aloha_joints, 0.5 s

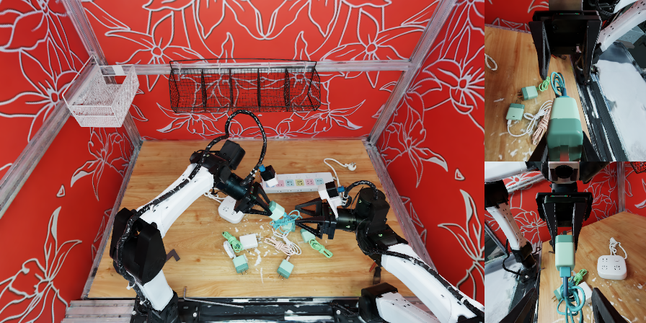R joints 15 55 27 15 -66 7, 205 -94 246, 17 98 -9, 93 -19 -32, 57. L joints -29 98 88 -63 58 49, 224 -5 251, -31 -81 -50, -94 17 31, 28. Camera -134 63 880, 65 1 -76, -1 -100 -1
[-0.507, 1.711, 1.540, -1.102, 1.013, 0.850, 0.29, 0.262, 0.955, 0.467, 0.261, -1.157, 0.125, 0.60]

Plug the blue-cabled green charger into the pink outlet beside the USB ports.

[-0.507, 1.715, 1.540, -1.102, 1.035, 0.846, 0.00, 0.262, 0.957, 0.464, 0.263, -1.157, 0.125, 0.61]
